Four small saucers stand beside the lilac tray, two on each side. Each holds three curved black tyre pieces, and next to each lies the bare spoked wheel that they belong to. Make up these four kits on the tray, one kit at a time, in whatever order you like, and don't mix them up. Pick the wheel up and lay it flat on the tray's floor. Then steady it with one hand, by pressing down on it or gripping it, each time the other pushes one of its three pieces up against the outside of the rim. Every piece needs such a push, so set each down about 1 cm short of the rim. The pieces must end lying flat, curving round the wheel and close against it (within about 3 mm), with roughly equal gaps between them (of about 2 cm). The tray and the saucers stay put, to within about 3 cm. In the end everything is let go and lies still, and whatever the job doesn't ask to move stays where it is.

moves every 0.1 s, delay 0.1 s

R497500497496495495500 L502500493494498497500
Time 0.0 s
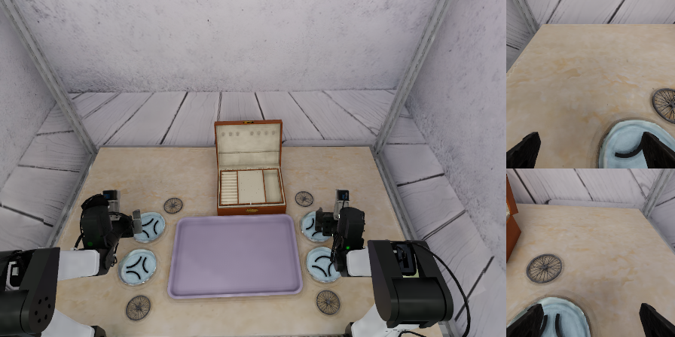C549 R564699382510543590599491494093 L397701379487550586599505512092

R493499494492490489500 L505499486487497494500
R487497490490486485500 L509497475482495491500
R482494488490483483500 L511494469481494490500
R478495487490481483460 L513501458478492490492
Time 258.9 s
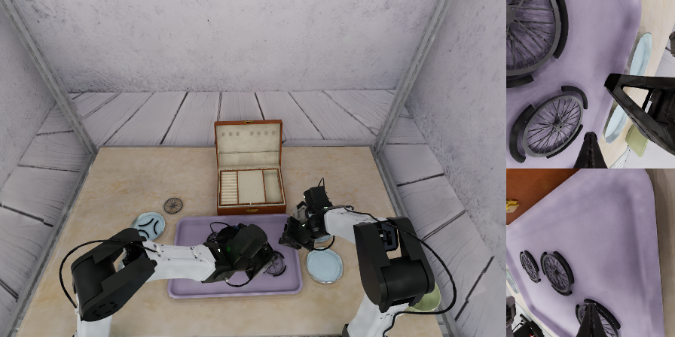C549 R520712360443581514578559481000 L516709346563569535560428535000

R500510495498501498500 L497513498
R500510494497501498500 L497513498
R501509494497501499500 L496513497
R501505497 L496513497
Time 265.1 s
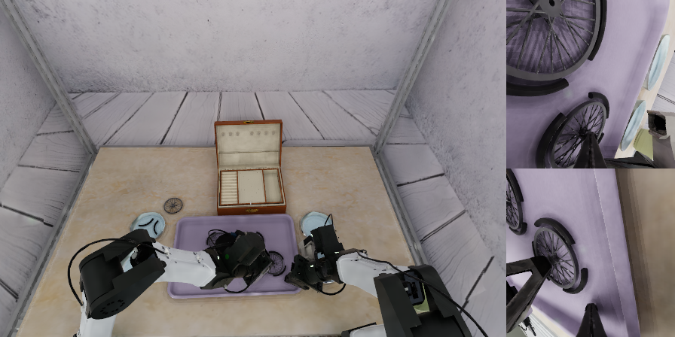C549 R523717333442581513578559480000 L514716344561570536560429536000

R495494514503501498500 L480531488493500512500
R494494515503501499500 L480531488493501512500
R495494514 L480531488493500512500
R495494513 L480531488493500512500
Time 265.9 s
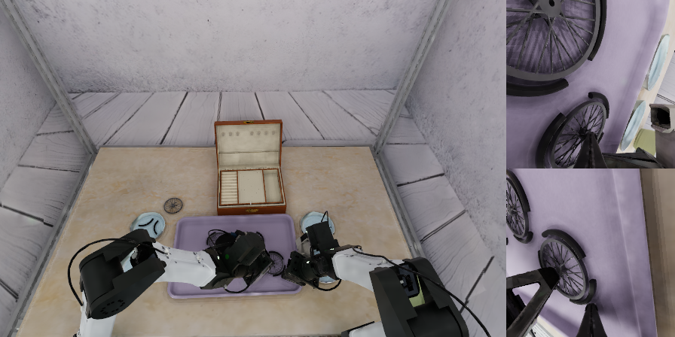C549 R521717336443581513579558480000 L514716344561570536560429536000

R500495504501500500500 L480531487492501512500
R503496496 L480531487492501512500
R505495494 L480531487492501512500
R506494491500500500500 L480531486492501512500
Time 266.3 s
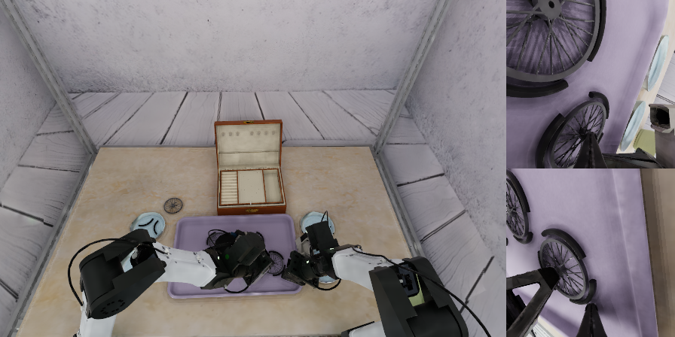C549 R521717336443581513579558480000 L514716345561570537560429536000

R505485495501500501500 L480531486492501512500
R504475501503500501500 L480531486492501512500
R502470503504499502500 L480531487492501512500
R500466504504499502500 L480531487492501512500
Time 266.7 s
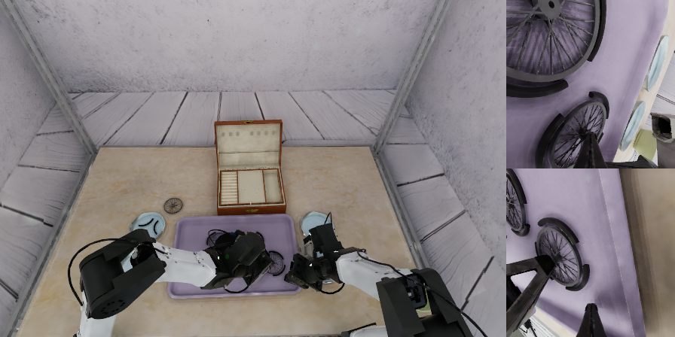C549 R523715333444582513579557479000 L514716345561570537560429536000

R501467504503499502500 L480530487492501512500
R501469502502499502500 L481531486492501512500
R501476502 L481531486492501512500
R502478501502498502500 L481531486492501512500
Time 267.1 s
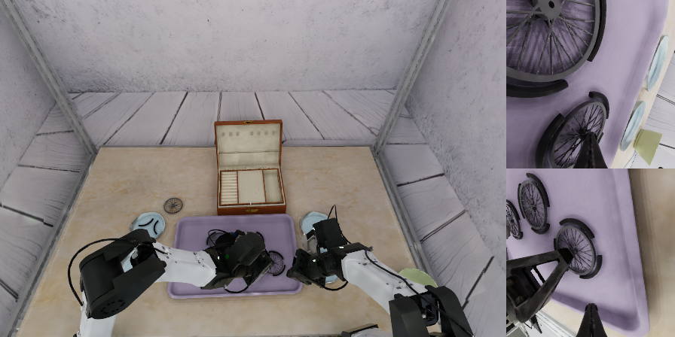C549 R524709334444582515579558479000 L514716345561570537560429536000

R503479501502498502500 L480531487492501512500
R503477503503498503500 L480531487492501512500
R500477503504498503500 L480531487492501512500
R500478503504498504500 L481531486492501512500
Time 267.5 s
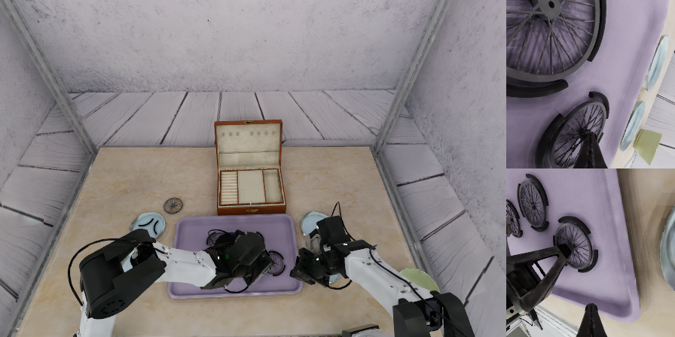C549 R526707333446583513580556478000 L514716345561570537560429536000

R501479502504498504500 L481531486492501512500
R502478503504498504500 L480531486492501512500
R500479503504498504500 L480531487492501512500
R498480504504498504500 L480531487492501512500
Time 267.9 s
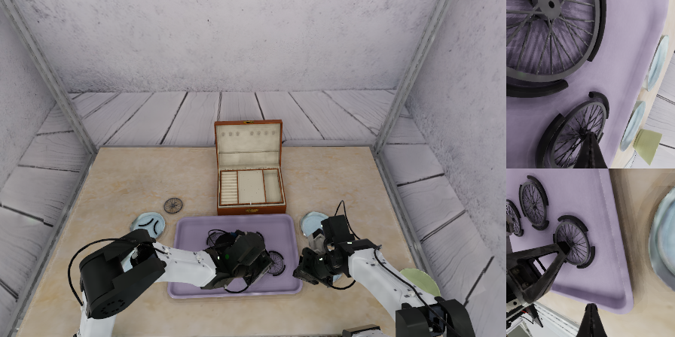C549 R528705332446583513580556478000 L514716345561570537560429536000

R496482504504498504500 L480531487492501512500
R496483505504498504500 L480531486492501512500
R495483506505498504500 L481531486492501512500
R495483506505499504500 L480531486492501512500
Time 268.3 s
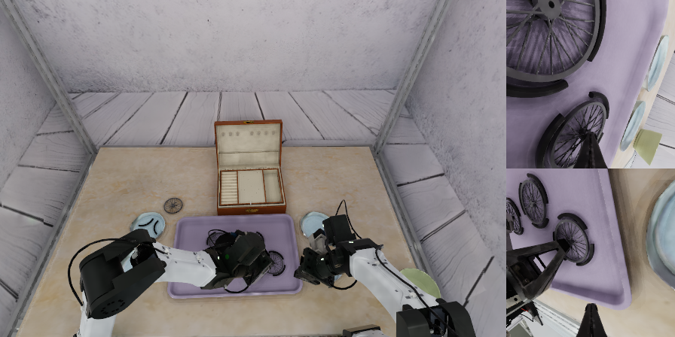C549 R528704332445583513580556478000 L514716345561570537560429536000

R496486505504499503500 L480531487492501512500
R498491503502499502500 L480531487492501512500
R499497501 L480531486492501512500
L481531486492501512500
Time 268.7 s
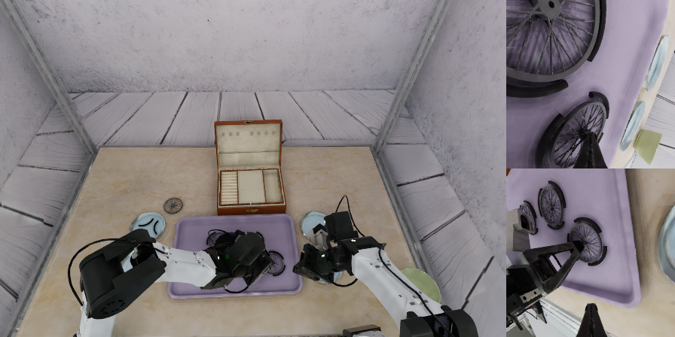C549 R527700333443581515578559482000 L514716345561570537560429536000

L480531486492501512500
L480531487492501512500
L480531487492501512500
L484525489494500510500
L488518492495500508500
L491513495497500505500
L495507497498500503500
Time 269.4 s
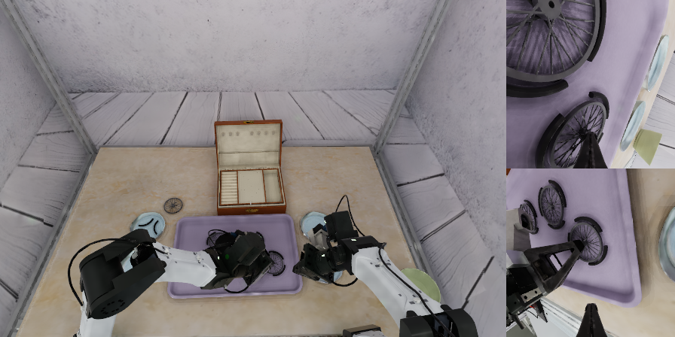C549 R527700333442580515578559481000 L514716345561570537560428536000

L498502499499500501500
L501497501500500499500
L504491503502500497500
L508486504503500495500
L510481506504500494500
L512476507504500492500
L512471507504500493500
L511466506504500493500
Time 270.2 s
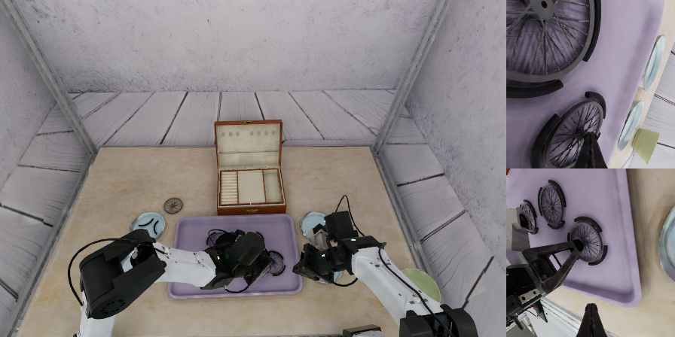C549 R527700333442580515578559481000 L514715345562569537559427536000

L510460506504500494500
L510454506504500494500
L499453507503500495500
L490457507503501495500
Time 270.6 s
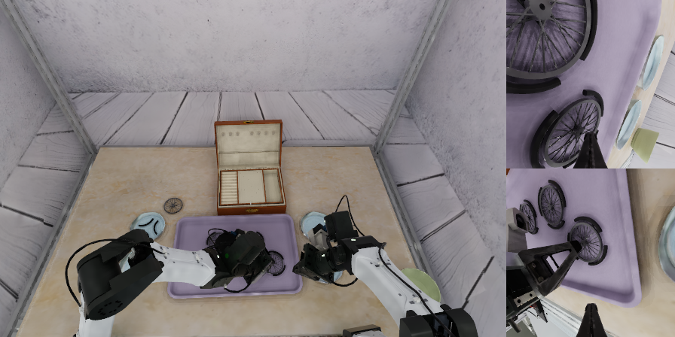C549 R527700333442580515578559481000 L514713345562569537559428536000

L483465505502501497500
L479475504
L486481502
L491481500500503499500
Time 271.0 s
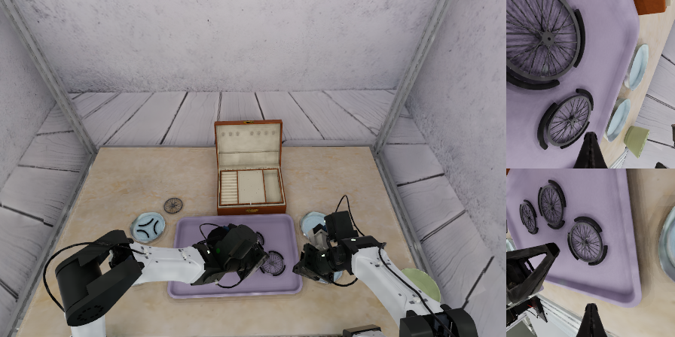C549 R527700333442580515578559481000 L509708346562569538558428537000

L494479500501503498500
L493478501501503498500
L493477502501503497500
L493478502501503498500
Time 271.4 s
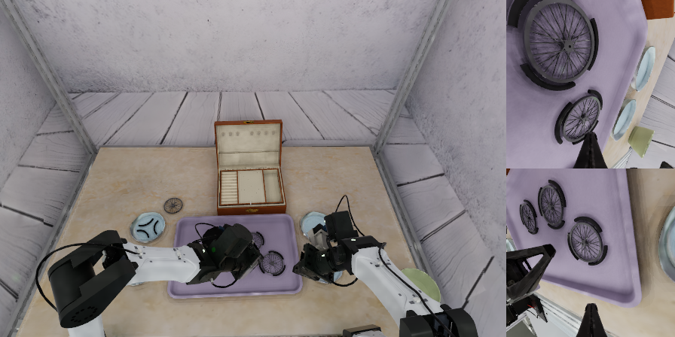C549 R527700333442580515578559481000 L505708345560571537560430538000

L493480501501503498500
L494480501501503498500
L496480501502503497500
L499480501502503496500
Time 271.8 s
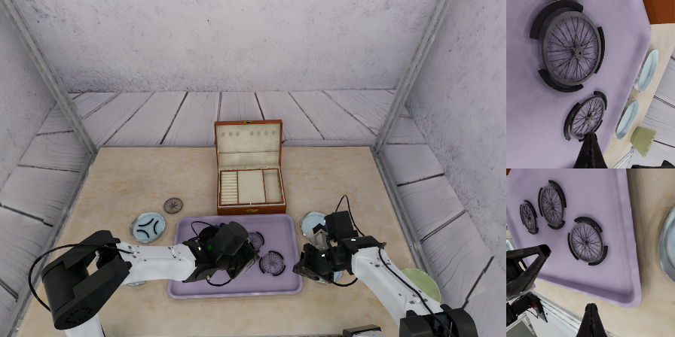C549 R527700333442580515578559482000 L502708345559573535562432539000

L501479501502502496500
L503479502503502496500
L503478502503502496500
L504477503503502495500
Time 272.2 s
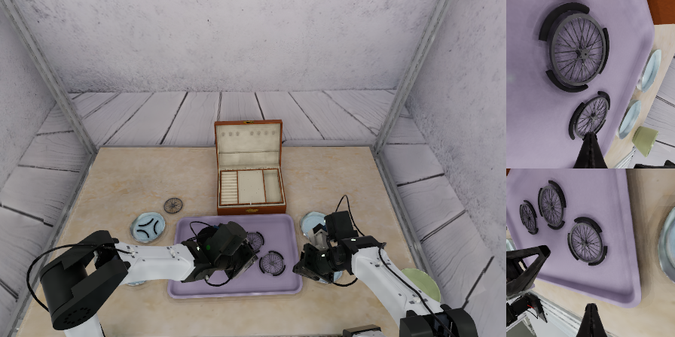C549 R527700333443581515578559482000 L501708345558573535562432539000

L504480503503502496500
L503487503502501497500
L502495501
L502498501
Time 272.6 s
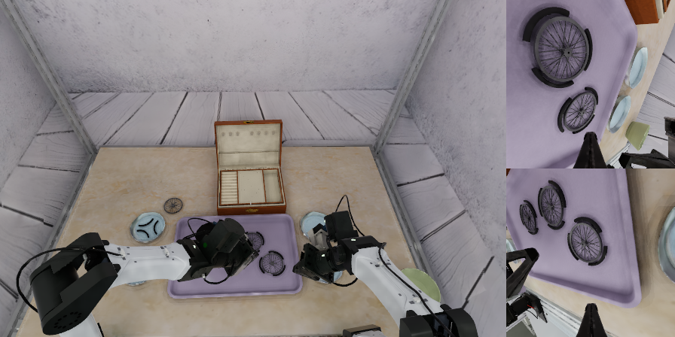C549 R527700333443581515578559482000 L502704345561571536560429536000

L502498501
L502498501
L502498502
L502498502
L502498501
hold
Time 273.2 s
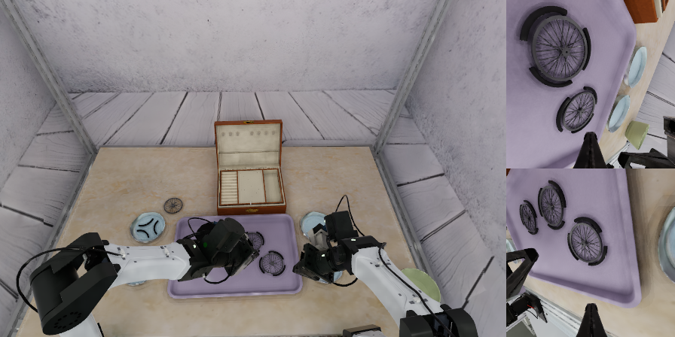C549 R527700333443581515578559482000 L502703346562570535560429536000

hold
hold
R498500499505494499500 L492500506498501506500
R497500499510488497500 L483499512496503512500
R495500498514485496500 L472500520495504515500
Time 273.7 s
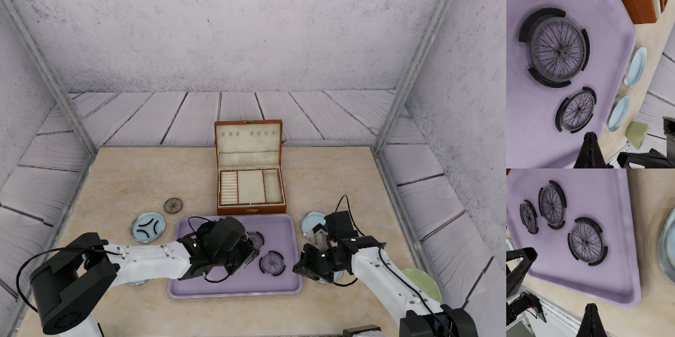C549 R527700334443581515579559484000 L502702347561571535561430536000

R493500497515483496500 L462506520494505517500
R493500496513485497500 L461515512492506517500
R493500497512485497500 L460519508491507518540
R493501496512486496500 L461518509491507517540
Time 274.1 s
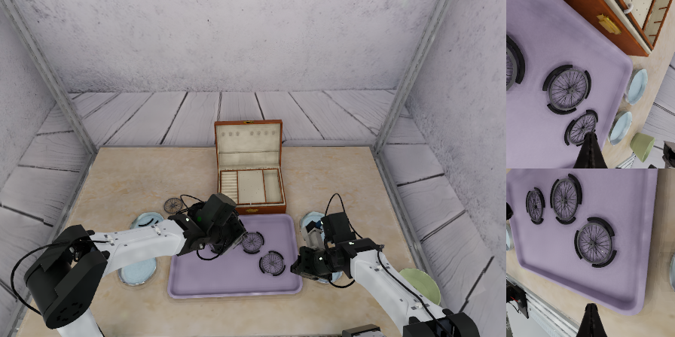C549 R525700333443580517582558504000 L492698357552578534569438537007

R492501496512485496500 L459518512491507517540
R495501496510489497500 L469519505491506514540
R495501498510490497500 L469520504491507514537
R495501497510489497500 L467519505490507514518
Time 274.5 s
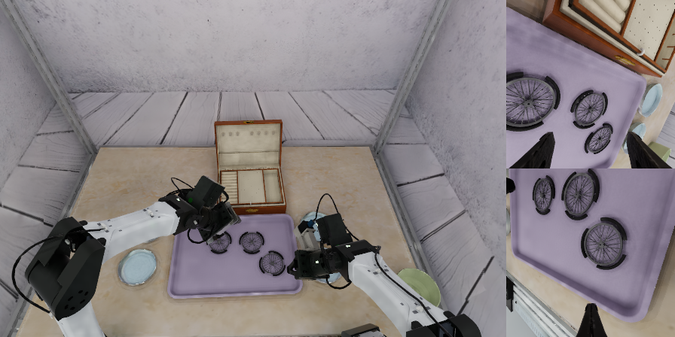C549 R523700333443580518582554520000 L482698364543585530577448537074

R493501496511487497500 L462518511490507515500
R495501497509490498500 L469517507491505512500
R495501497509490497500 L469517505491506512500
R494501497510489497500 L467517505490506513500
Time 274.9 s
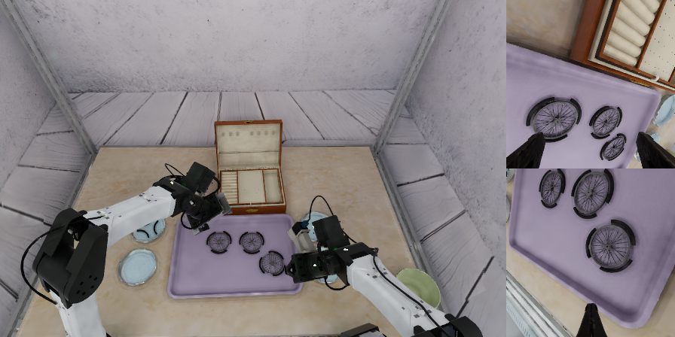C549 R521700332443580519580550533000 L473699371536590525583457536084

R492501497512487497500 L462516511489506515500
R495501497509490498500 L468515507491505512500
R495501498510490497500 L466517505490505513500
R494500498510489497500 L464518503489506514500
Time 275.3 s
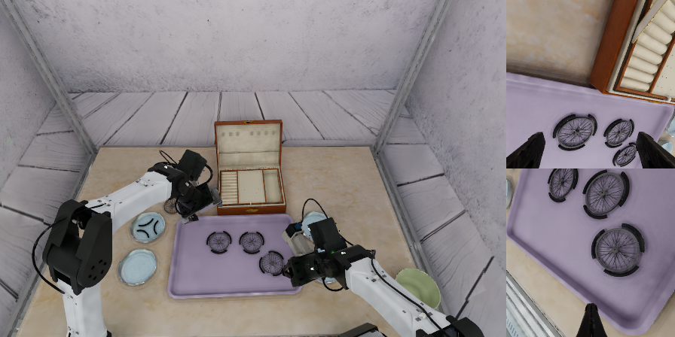C549 R519700332443580519577544545000 L464699378529594520587465535084

R492500497512487496500 L460517511488506516500
R495501498509490497500 L465517506490504513500
R495501498510490497500 L464517504489504514500
R495501498510489497500 L463517502488505515500
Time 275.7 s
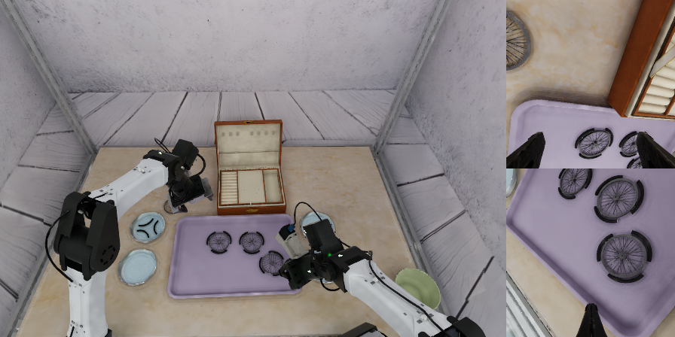C549 R517700331444580520573537557000 L455699384521597515591475533084

R492501497512487497500 L459515510488506515500
R495500498509491498500 L465516504489504513500
R495500498510490497500 L463518501487504514500
R494500498510490497500 L463518501486505514500
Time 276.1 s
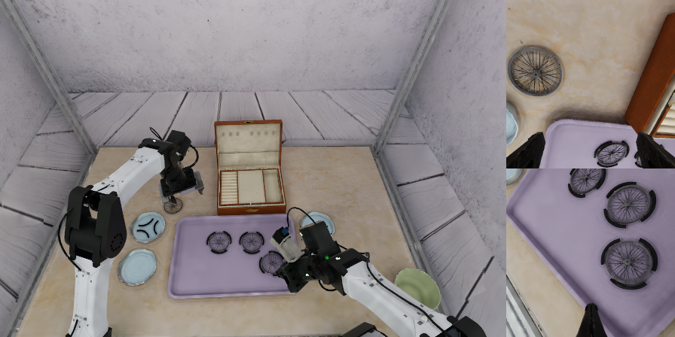C549 R515700331444580521567529568000 L445699391513599511594484531084

R493500497511488497500 L463518505486505514500
R495501498509491498500 L465519500487504513500
R495501498509491497500 L469524493488503511500
R494500498509490497500 L476526489489503508500
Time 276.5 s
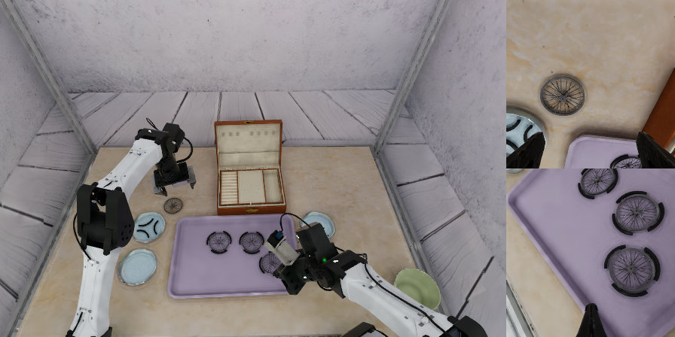C549 R513700330444580522561521576000 L437700398505600508596493529084

R494500498509490497500 L481528492490502506500
R495500499509491498500 L483527495492501505500
R496500499508493498500 L485526496492501504500
R497501499506495499500 L488521494493500504500
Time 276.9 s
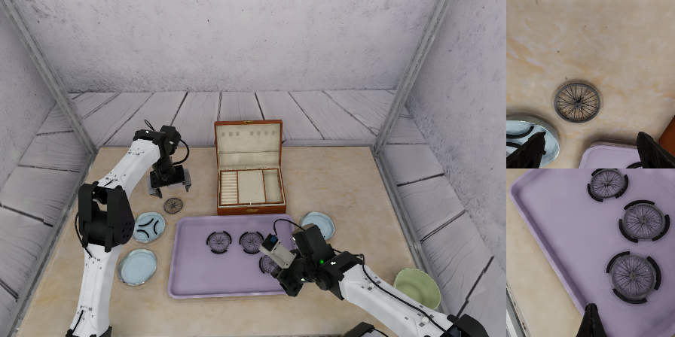C549 R511700330444580523554514583000 L432704398502600504596497527084

R497501498506494499500 L492520494494500503500
R496501498507493499500 L494521491494500503500
R495500498508492498500 L495524491494500503500
R494500498508491498500 L494526490493500504500
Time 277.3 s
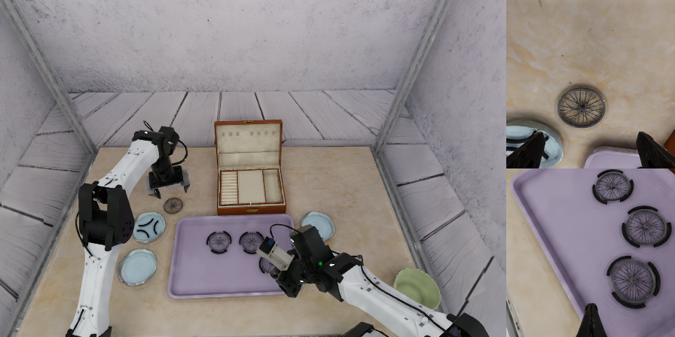C549 R510700329444580524549508587000 L431706399502600503596497527084

R495500498508492498500 L495525490494500503500
R497500499506494499500 L495522491494500503500
R498500499504497499500 L494521490493500503500
L495517490494500503500
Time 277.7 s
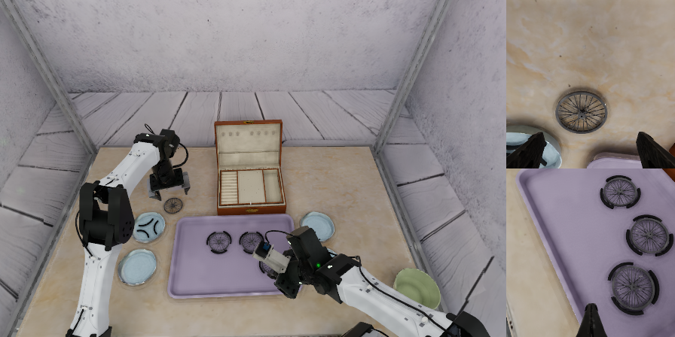C549 R509700329444579525543502590000 L431708399502600503596498527084

L495517491494500503500
L495517490494500503500
L495517490494500503500
L495516490494500503500
